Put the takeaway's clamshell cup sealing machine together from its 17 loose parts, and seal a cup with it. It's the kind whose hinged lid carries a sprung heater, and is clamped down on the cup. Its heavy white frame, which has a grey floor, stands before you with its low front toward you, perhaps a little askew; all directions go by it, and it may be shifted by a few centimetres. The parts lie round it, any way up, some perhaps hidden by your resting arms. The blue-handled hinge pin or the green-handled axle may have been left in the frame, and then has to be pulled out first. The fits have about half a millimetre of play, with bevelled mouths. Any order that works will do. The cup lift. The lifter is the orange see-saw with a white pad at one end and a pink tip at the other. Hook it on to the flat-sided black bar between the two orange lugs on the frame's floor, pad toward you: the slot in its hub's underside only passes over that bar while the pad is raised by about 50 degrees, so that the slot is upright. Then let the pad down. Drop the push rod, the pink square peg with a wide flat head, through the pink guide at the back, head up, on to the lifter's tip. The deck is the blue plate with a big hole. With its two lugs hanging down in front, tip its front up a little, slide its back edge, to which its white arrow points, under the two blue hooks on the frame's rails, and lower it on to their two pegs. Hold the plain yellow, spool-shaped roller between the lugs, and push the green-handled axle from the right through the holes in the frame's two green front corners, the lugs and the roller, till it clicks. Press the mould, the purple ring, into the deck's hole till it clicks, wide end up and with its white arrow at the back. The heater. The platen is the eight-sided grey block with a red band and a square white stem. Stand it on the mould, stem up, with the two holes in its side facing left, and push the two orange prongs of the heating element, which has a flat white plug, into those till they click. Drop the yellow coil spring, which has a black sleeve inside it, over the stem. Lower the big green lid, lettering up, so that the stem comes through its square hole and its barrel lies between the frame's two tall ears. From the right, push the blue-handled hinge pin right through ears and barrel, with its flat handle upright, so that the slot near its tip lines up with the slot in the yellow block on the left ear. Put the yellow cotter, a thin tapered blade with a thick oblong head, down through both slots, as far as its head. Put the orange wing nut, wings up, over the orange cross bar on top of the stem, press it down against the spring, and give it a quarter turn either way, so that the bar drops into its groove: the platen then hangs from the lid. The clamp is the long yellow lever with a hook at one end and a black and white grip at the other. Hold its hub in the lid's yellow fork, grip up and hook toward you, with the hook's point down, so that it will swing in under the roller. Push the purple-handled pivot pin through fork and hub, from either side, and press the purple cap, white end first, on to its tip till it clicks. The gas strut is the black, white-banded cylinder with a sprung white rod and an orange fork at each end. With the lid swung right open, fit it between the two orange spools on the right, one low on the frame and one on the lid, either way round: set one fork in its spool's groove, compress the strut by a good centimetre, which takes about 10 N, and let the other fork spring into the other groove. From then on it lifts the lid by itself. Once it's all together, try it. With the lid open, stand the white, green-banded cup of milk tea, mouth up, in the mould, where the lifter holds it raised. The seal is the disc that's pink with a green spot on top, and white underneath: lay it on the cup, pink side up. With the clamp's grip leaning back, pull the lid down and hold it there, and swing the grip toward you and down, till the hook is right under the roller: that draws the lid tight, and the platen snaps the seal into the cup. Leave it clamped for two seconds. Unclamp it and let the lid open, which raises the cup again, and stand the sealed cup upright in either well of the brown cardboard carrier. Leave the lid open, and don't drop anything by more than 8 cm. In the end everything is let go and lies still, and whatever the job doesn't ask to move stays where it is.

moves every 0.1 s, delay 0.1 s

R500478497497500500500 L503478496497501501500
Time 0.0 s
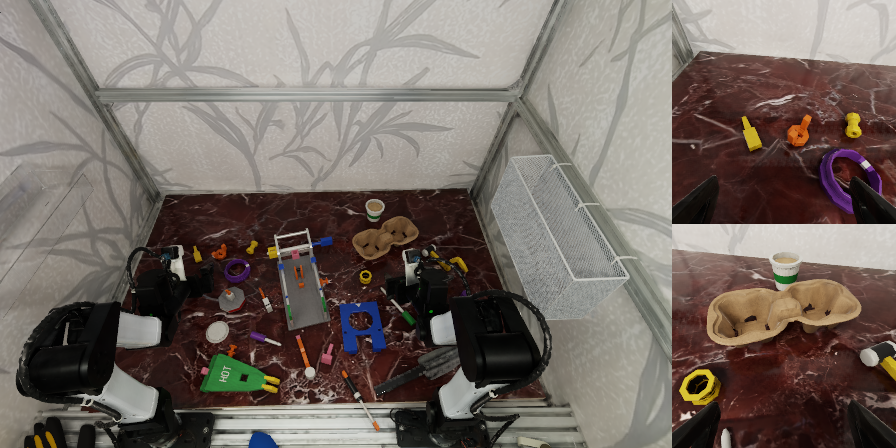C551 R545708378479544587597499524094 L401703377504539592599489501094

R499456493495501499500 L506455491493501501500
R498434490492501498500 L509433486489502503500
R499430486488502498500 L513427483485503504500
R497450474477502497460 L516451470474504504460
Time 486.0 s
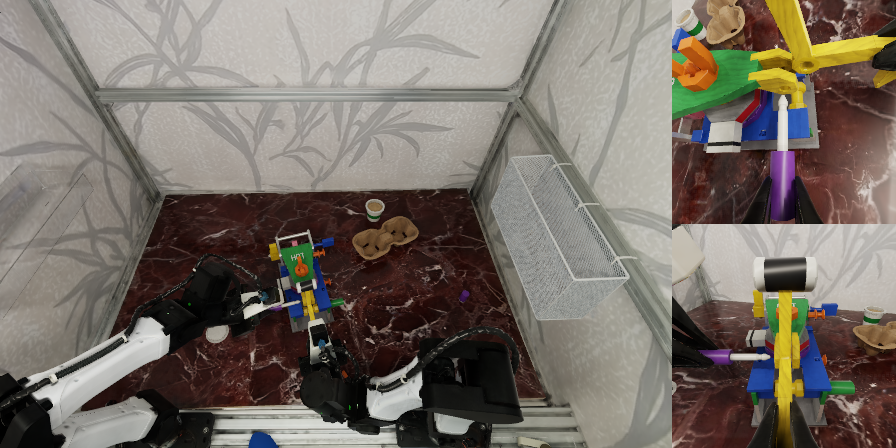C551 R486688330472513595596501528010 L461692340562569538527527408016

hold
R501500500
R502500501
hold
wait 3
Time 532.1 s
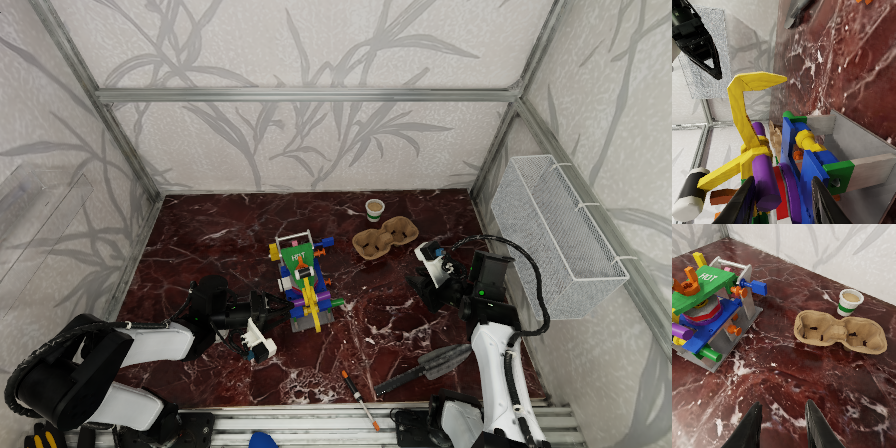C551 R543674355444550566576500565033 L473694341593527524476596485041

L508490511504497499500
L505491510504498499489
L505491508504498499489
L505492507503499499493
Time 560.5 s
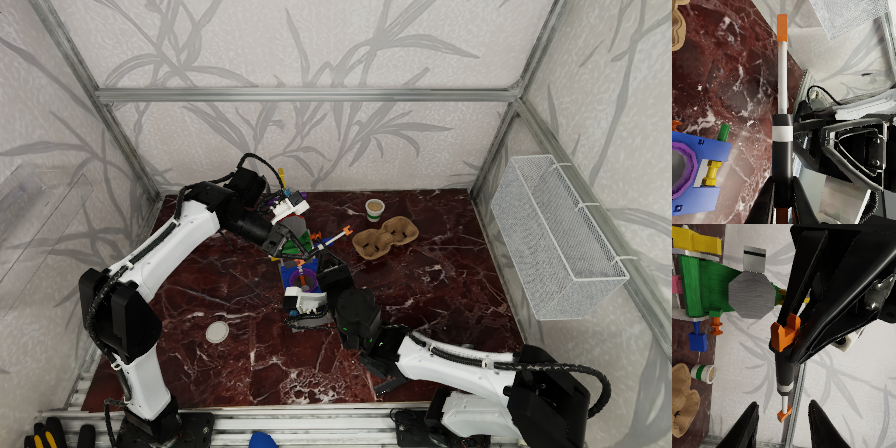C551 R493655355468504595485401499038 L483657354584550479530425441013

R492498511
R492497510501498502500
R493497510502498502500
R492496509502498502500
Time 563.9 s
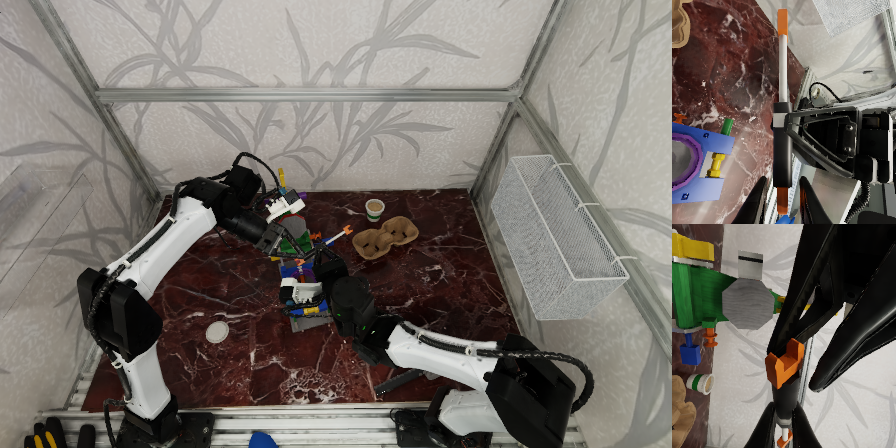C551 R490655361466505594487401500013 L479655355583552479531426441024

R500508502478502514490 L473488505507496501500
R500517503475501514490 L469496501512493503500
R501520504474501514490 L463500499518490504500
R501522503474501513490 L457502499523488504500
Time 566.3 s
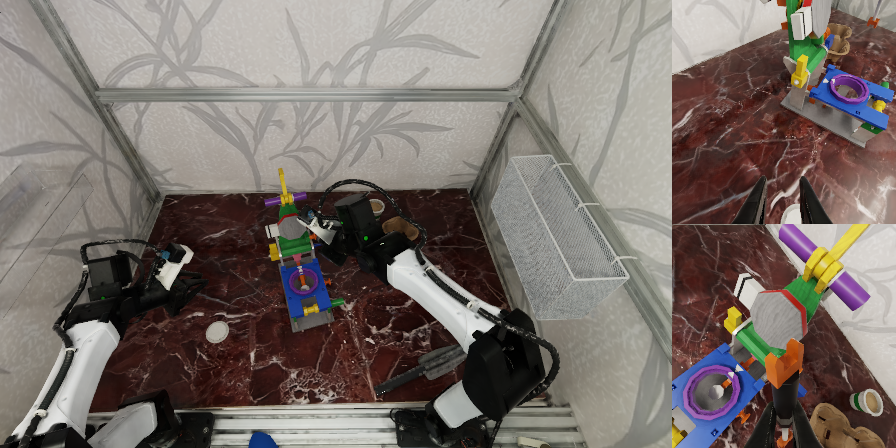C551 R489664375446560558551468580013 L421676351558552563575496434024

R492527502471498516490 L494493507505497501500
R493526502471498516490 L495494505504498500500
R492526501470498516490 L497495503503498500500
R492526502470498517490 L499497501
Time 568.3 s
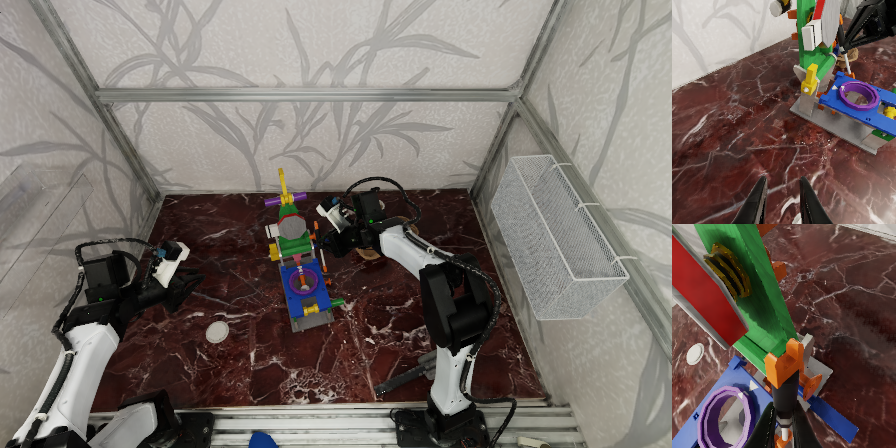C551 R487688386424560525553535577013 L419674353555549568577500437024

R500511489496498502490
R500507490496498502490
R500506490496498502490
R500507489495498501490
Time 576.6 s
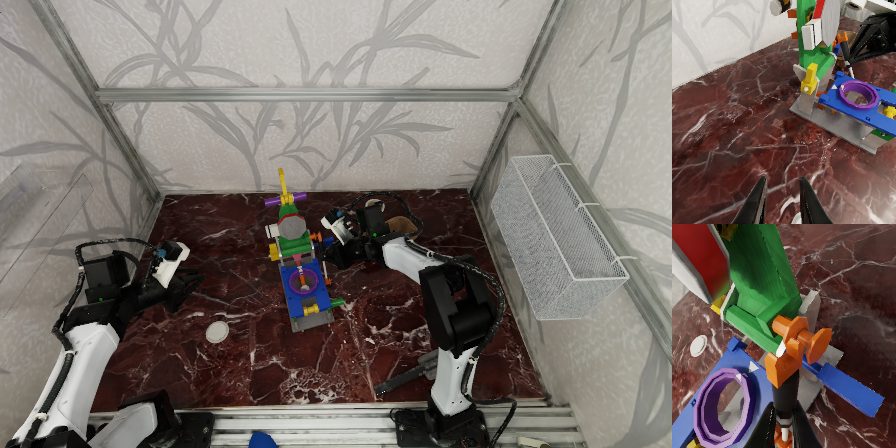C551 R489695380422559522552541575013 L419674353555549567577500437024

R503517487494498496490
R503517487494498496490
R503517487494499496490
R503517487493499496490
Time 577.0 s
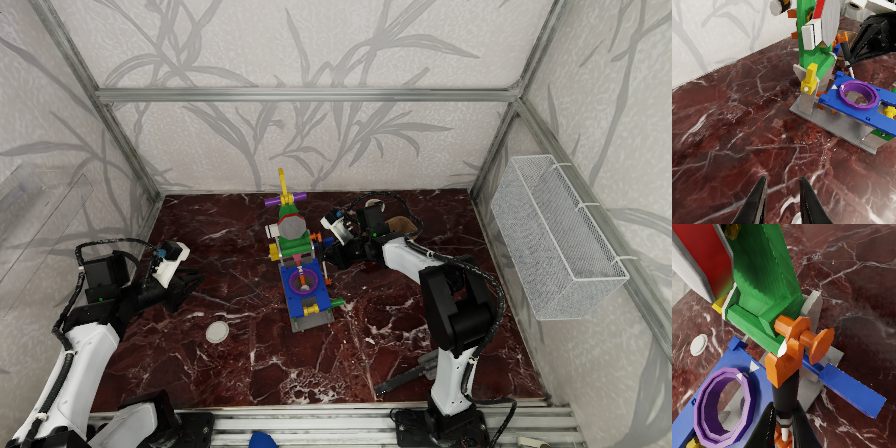C551 R489694380422559522552540576013 L419674353555549567577500437024

R503517487493499496490
R503517487493499496490
R504520485492499495490
R504522483491499495490
R505524482490499494490
R505526481489499494490
R506528479488499493490
R507530478487499493490
R507530478487499493490
R507530478487500493490
R507530478487500493490
R507530478487500493490
R507530478487500493490
R507530478487500493490
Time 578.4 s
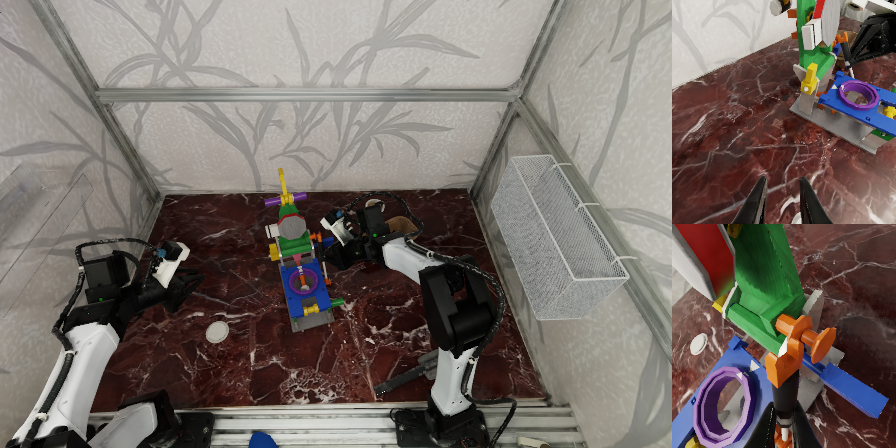C551 R489695380422559522551540576013 L419674353555549567577500437024

R507529478487500493490
R507529479487500493490
R506532472484499493490
R506534466482498492490
R505535463481497492490
R506538463481498492490
R507540463482498491490
R508542463481499491490
R509544463481499490490
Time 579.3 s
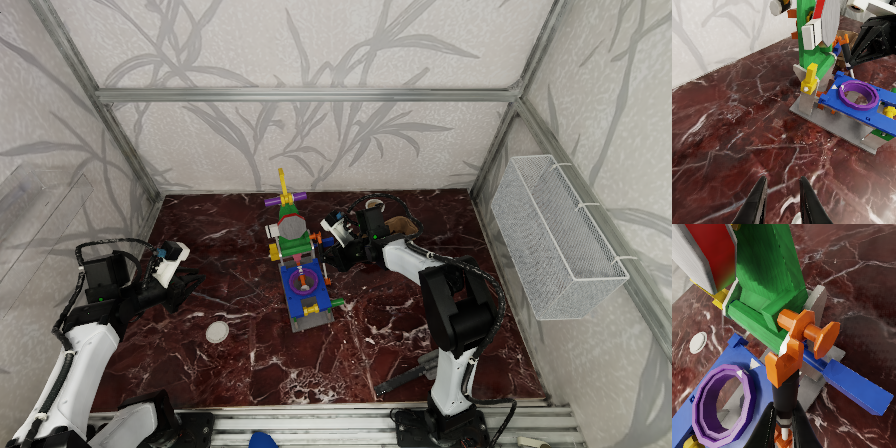C551 R489695379422559522551539577013 L419674353555549567577500437024

R510546462480499490490
R510548462480499489490
R510548463480499489490
R510547463480499489490
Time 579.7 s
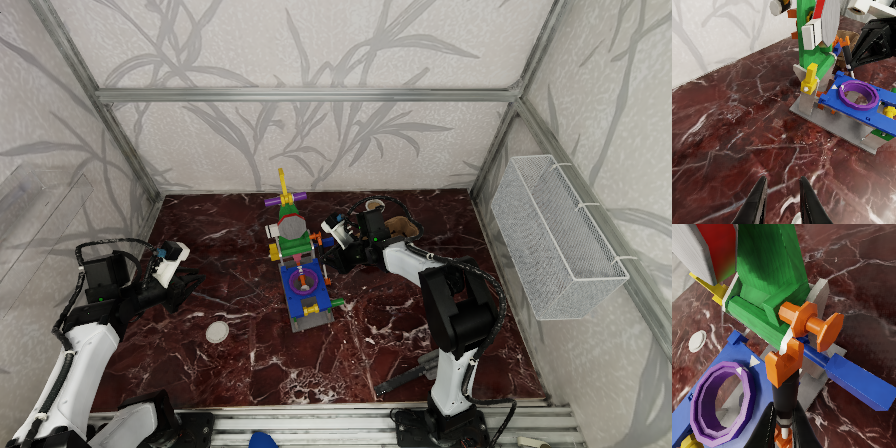C551 R489696379422558522551539577013 L419674353555549567577500437024

R510546464480499489490
R510545465480500489490
R510544465480500489490
R510544465480500489490
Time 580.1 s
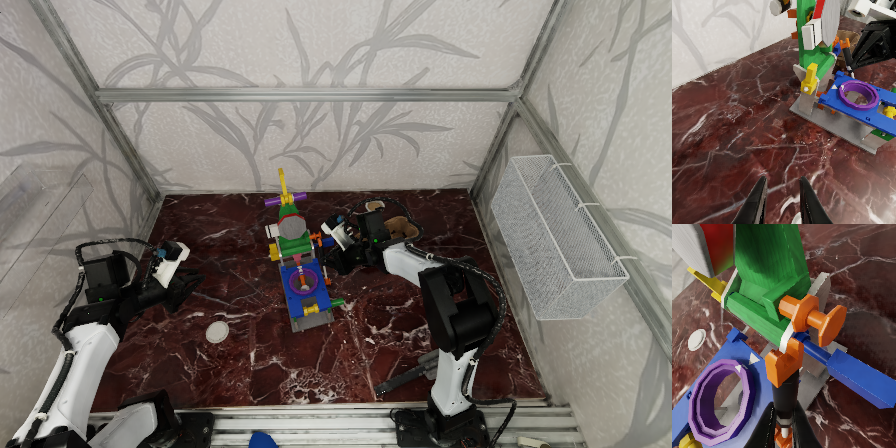C551 R489697378422558522551539577013 L419674353555549567577500437024

R510543466480500489490
R510542466480500489490
R510542466480500489490
R510542466480500489490
R511543468477500488490
R512545470473501487490
R511545470470501486490
R511545470468501486490
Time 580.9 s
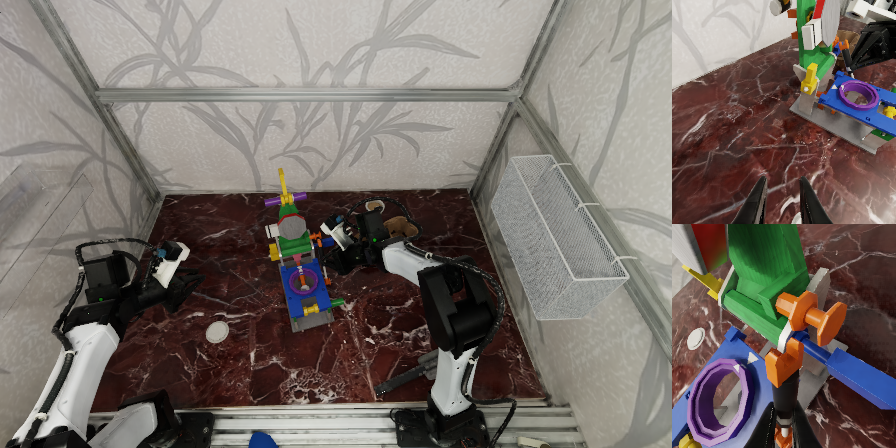C551 R489698378423560521551539576013 L419674353555549567577500437024

R511544469468501486490
R511544469467501486490
R512543467470501487490
R512542466474501488490
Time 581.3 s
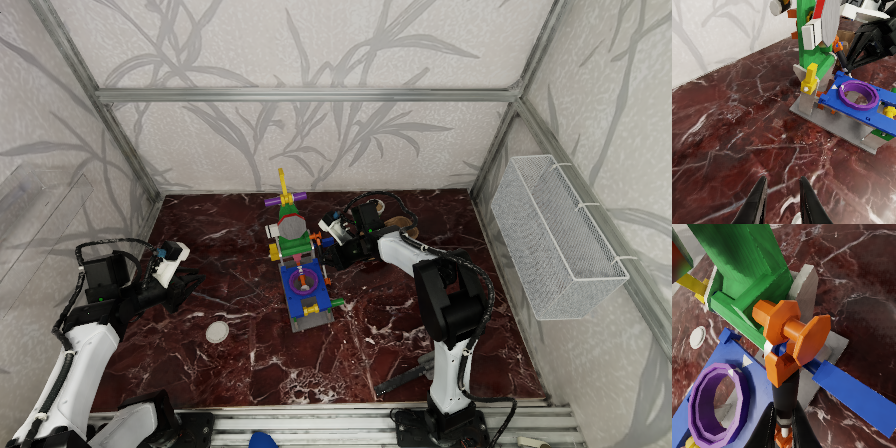C551 R489699380425565514553546571013 L419674353555549567577500437024

R513540465476500489490
R513540465477500490490
R513540465477500490490
R513540465477500490490
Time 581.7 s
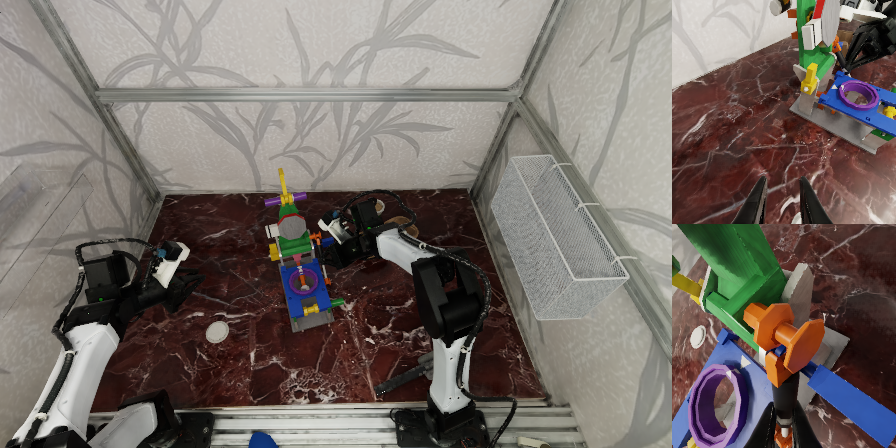C551 R489699380426566513554547570013 L419674353555549567577500437024

R513540465477500490490
R513540465477500490490
R513542466476501490490
R513544467475501490490
R513544467475501490490
R513543467476501490490
R513543466476501490490
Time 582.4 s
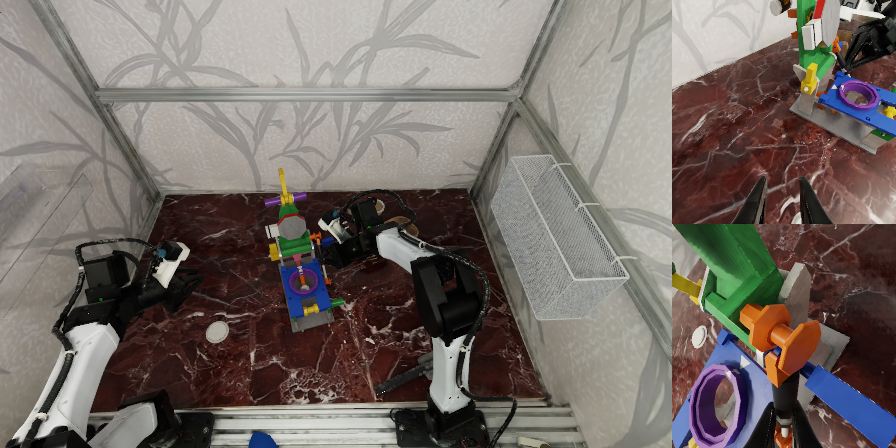C551 R489699380426566512553548570013 L419674353555549567577500437024

R513543466476501490490
R513543466476501490490
R513543466477501489490
R513543466477501489490
R513543466477501489490
R512540467477501490490
R511536469477501491490
R509533470477501492490
R508529471478500493490
R508526472478500494490
R507522473479500495490
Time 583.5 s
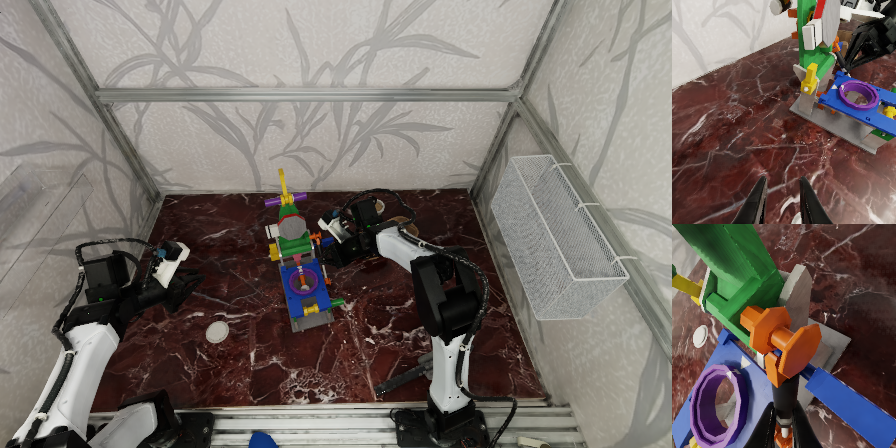C551 R488699380426566511553548570013 L419674353555549567577500437024

R505517477481500496490
R503511481483500498490
R503511481483500498490
R503512481484501498490
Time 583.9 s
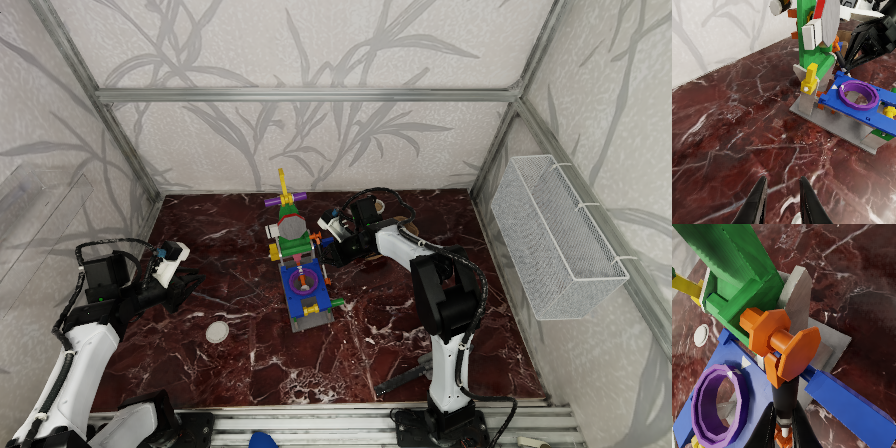C551 R488699380426567509553549570013 L419674353555549567577500437024

R503512481484501498490
R503512481484501498490
R503512480484501498490
R503512480484501498490
R503512480484500498490
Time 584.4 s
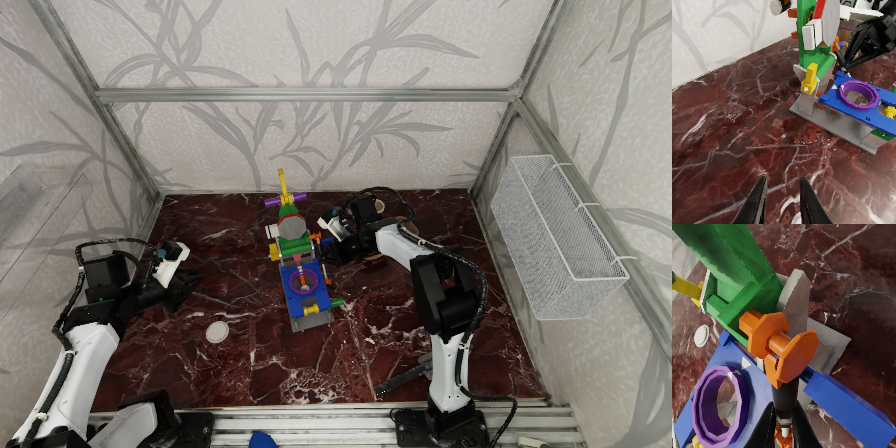C551 R488699381426567509553549569013 L419674353555549567577500437024

R503513480484500498490
R503512480485501498490
R503512480486501498490
R503512480486502498490
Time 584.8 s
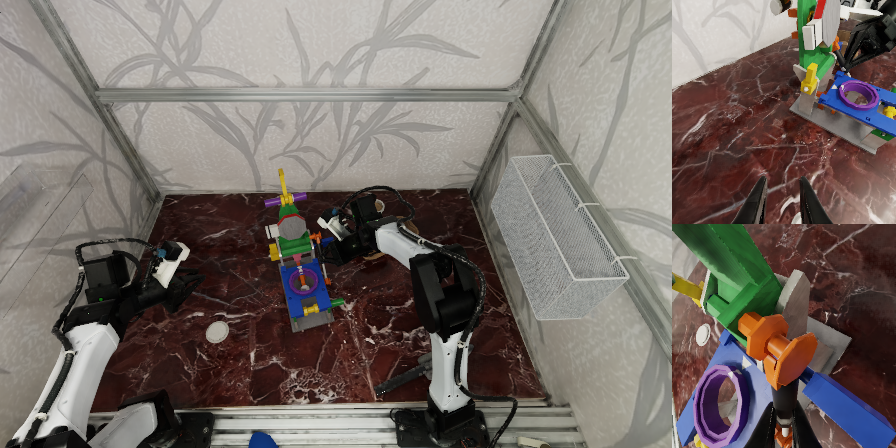C551 R488699381426567508552550569013 L419674353555549567577500437024

R503512480486502498490
R503509483489501498490
R502505486491501499490
R502502489494501500490
R502498492497501501490
R501495494499501501490
R500491497502501502490
R500488499504501502490
R499485502507500503490
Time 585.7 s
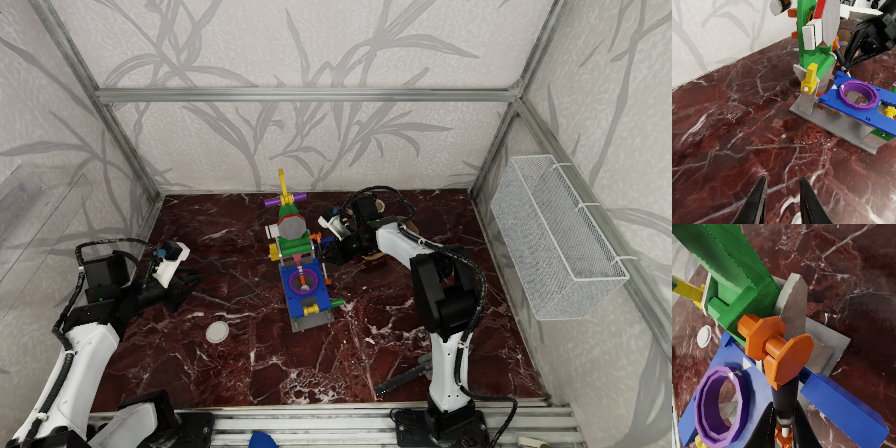C551 R489698381425566508552551569013 L419674353555549567577500437024

R499482504509500503490
R499479506511500503490
R498477509512499503490
R497475512512498502490
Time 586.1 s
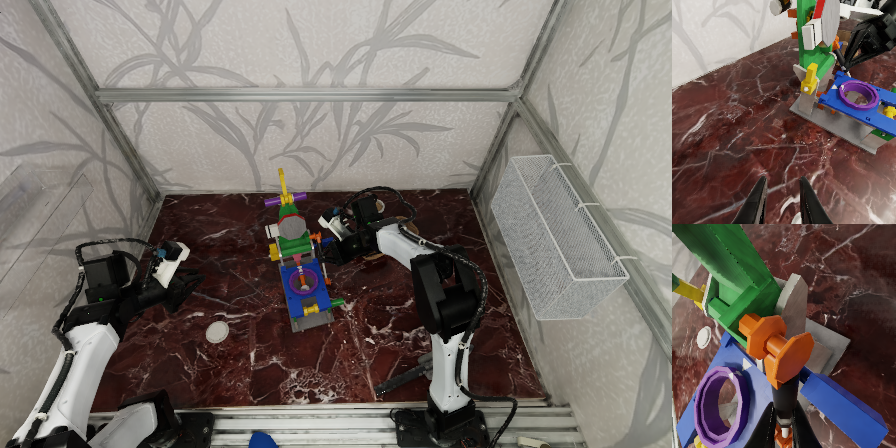C551 R489698381425565509552550569013 L419674353555549567577500437024

R497475511512498502490
R497475511512498502490
R497477510511498502490
R498478509511498502490
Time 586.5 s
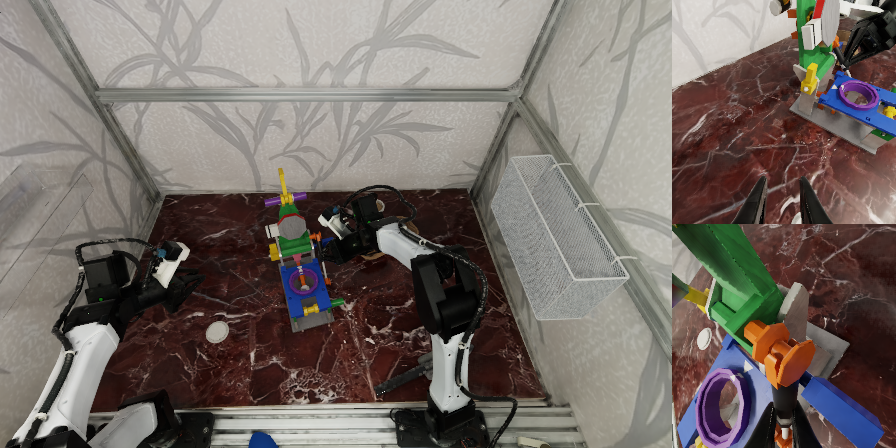C551 R488697382425565510552550570013 L419674353555549567577500437024

R498479508510498502490
R498480508510498502490
R498480508510499502490
R498481508510499502490
R498481508510499502490
R498481508509499502490
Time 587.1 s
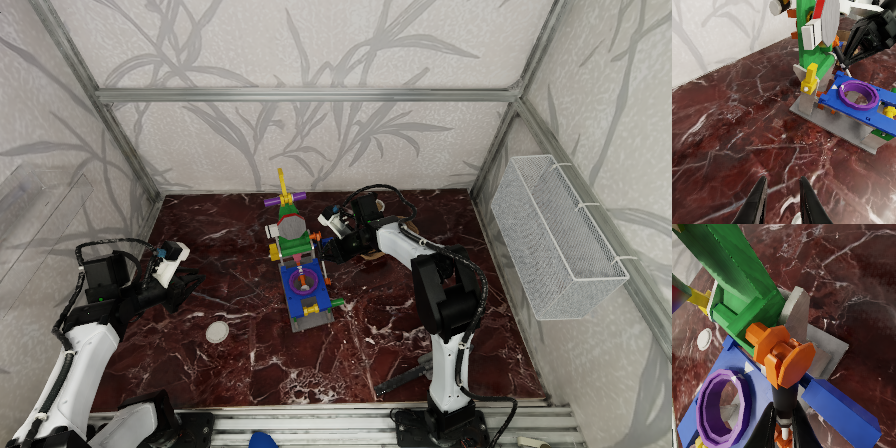C551 R488697382425565510552549570013 L419674353555549567577500437024

R498482507509499502490
R498482507509499502490
R498483507508499502490
R498483507508498503490
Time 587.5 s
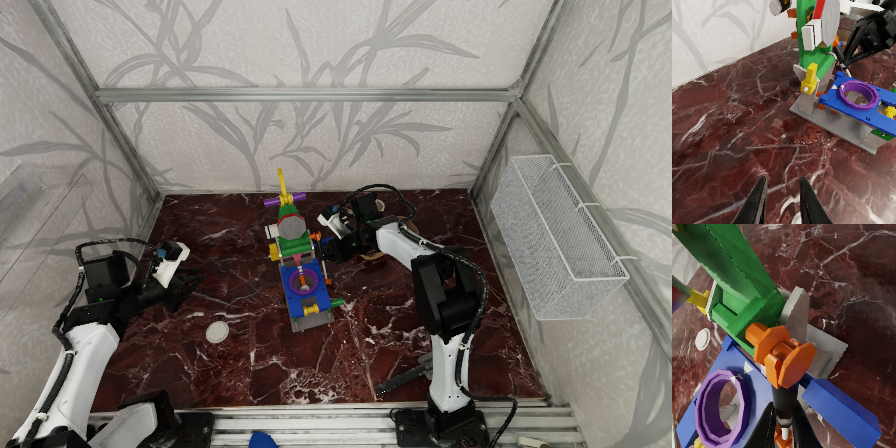C551 R488697382425566511553548570013 L419674353555549567577500437024

R498483507508498503490
R498484507508498503514
R497485507508498503512
R497486507507499503510
R497505503
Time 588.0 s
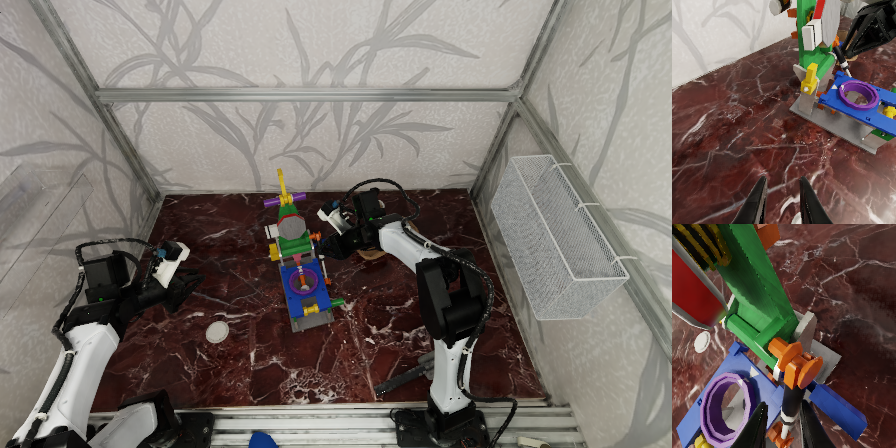C551 R488688384423561518549540577025 L419674353555549567577500437024

R507528497489502497500
R517540491482504494500
R524536489481504493500
R528531487480505493500
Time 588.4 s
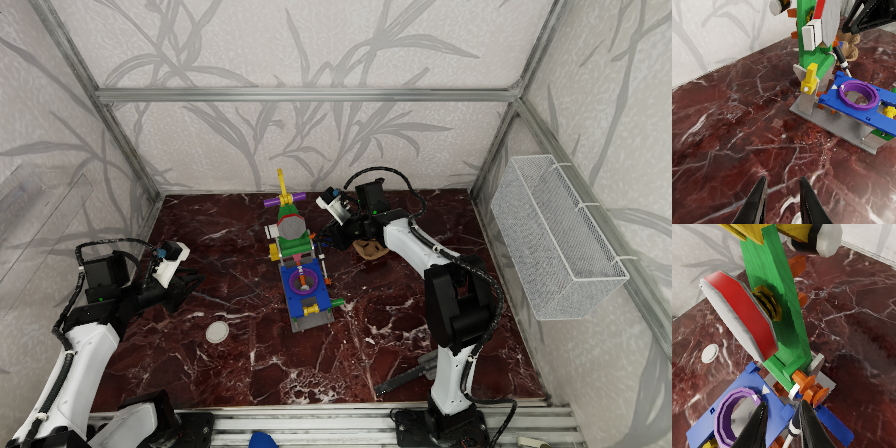C551 R487679386419555521544533583025 L419674353555549567577500437024

R529527487480507492500
R527525488480509492500
R527532497481515489500
R529540507482522487500
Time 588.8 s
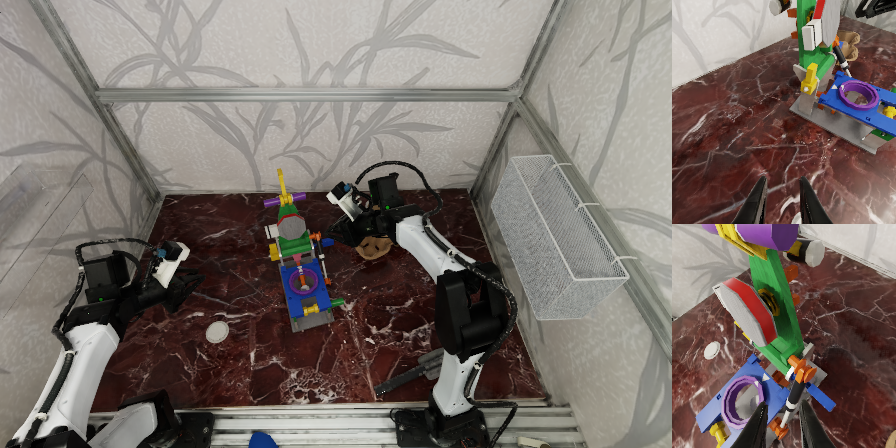C551 R494673385420554524546531583025 L419674353555549567577500437024

R534552521483527485540
R538560531483530485540
R533562525482525487540
R528563520482521489523
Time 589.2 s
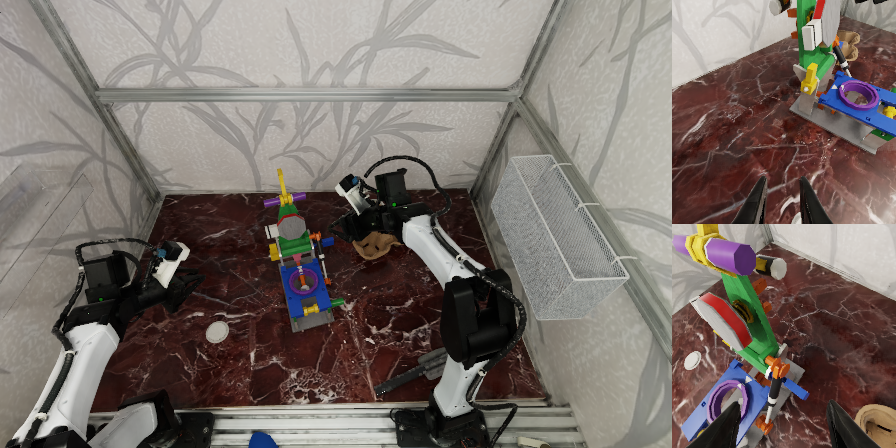C551 R500670390428558538560525576069 L419674353555549567577500437024

R528566523482521490514
R523565519481518491500
R529570527482521490500
R523568521481518491500
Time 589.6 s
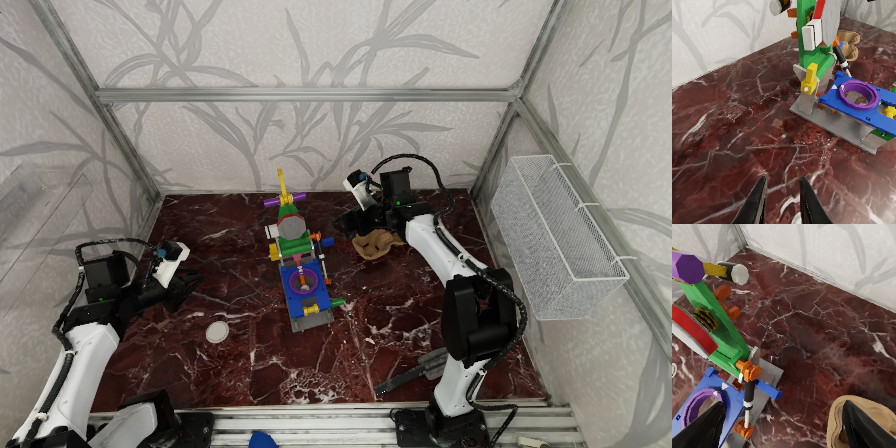C551 R505671396434559546568521570087 L419674353555549567577500437024

R526568526482520491500
R530569531483522491500
R527567526484520492500
R523567517483517493500
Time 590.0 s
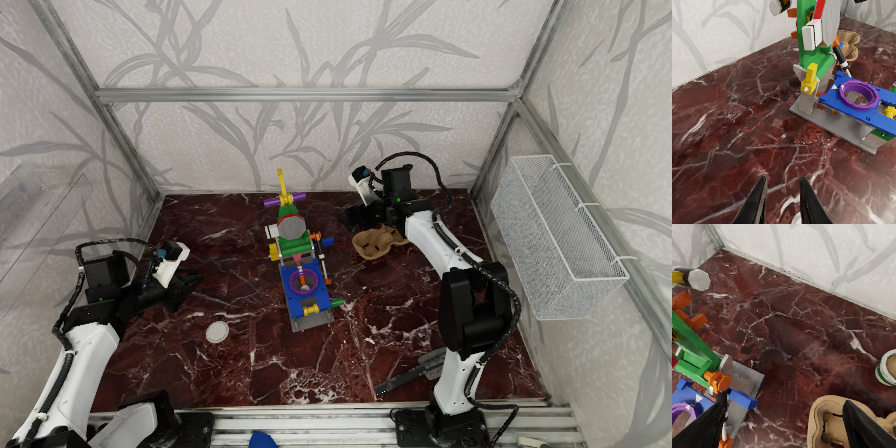C551 R508673402440561552574519564087 L419674353555549567577500437024

R525568520483518493500
R521567516482517494500
R528571525483520493500
R524570518482518493500
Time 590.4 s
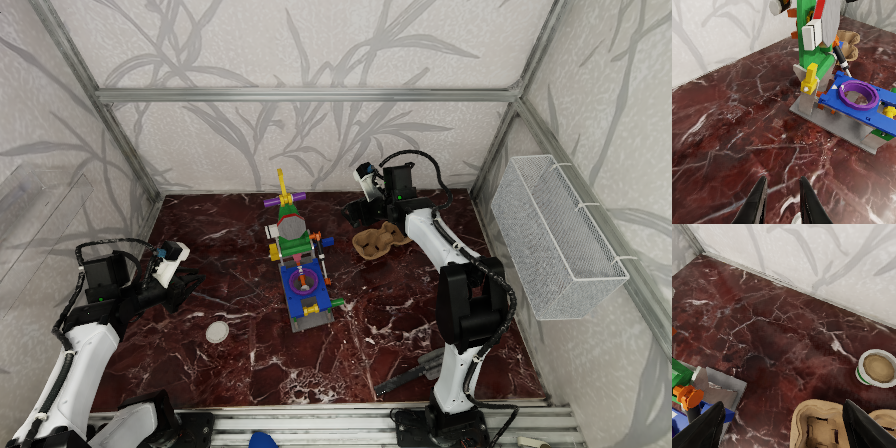C551 R512675408446561558580515558087 L419674353555549567577500437024

R529571525484521493500
R525569518484518494500
R522567513484516495500
R526570519484519494500
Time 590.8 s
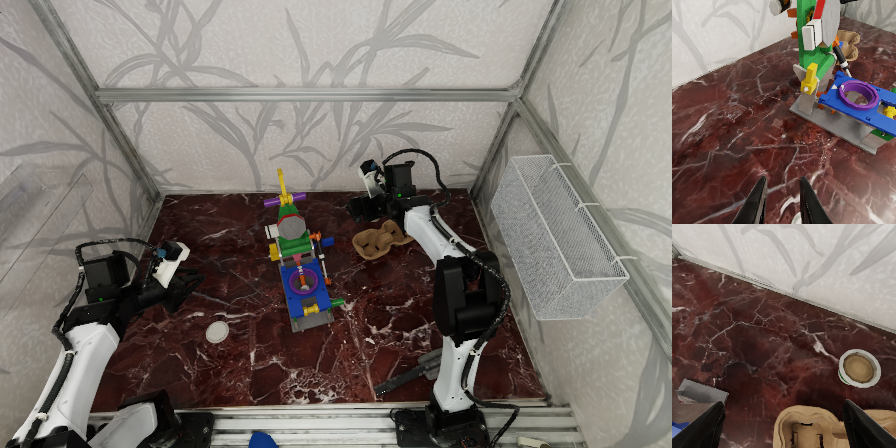C551 R515677414453562563585512552087 L419674353555549567577500437024

R523568516484517494500
R521568513483516495500
R524571514483518495500
R522568511483517495500
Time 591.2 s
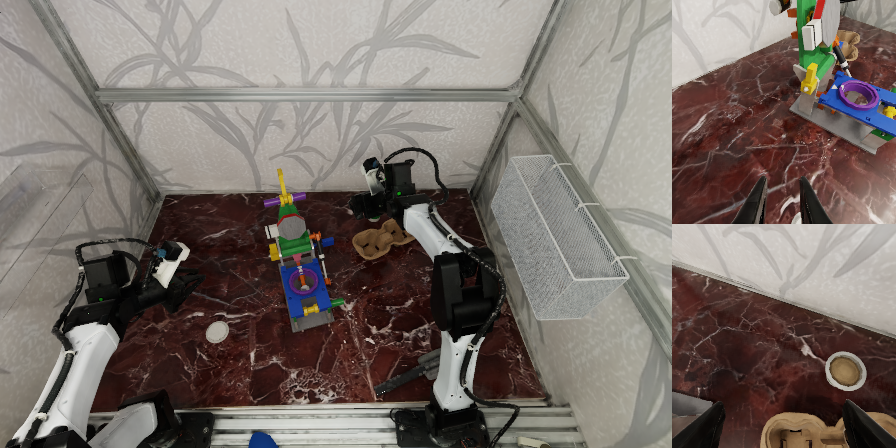C551 R518678418457562566587510547087 L419674353555549567577500437024

R520568509483515496500
R524572513484518495500
R522570511484517495500
R521569509484516496500
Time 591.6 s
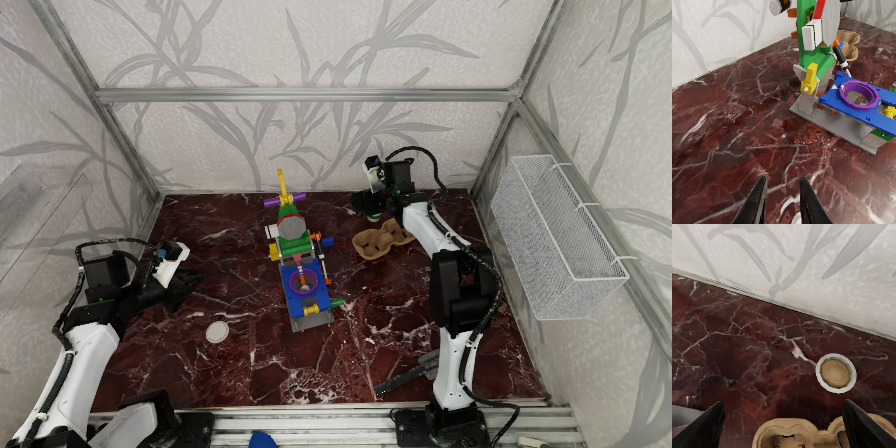C551 R520679422462562569590508542087 L419674353555549567577500437024

R523571511484518495500
R521569509485516496500
R520569507485515497500
R521571508484516496500
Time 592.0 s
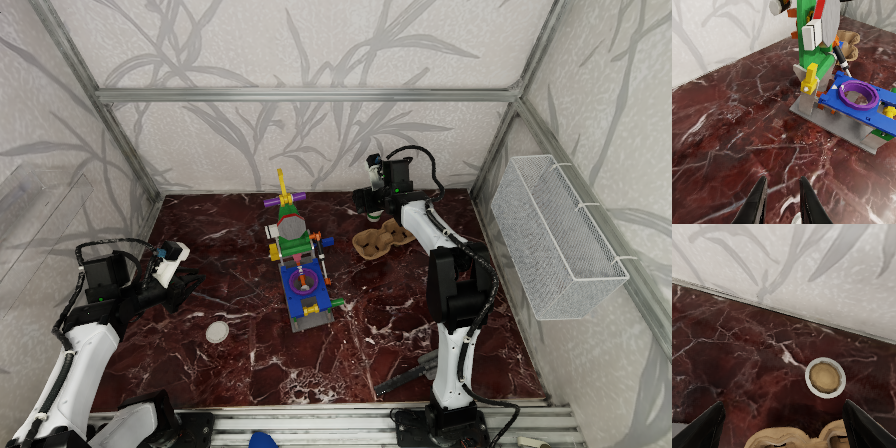C551 R521680425467562571592506538087 L419674353555549567577500437024

R520570507484516496500
R519571505484515497500
R517570501483513497500
R519571504484515497500
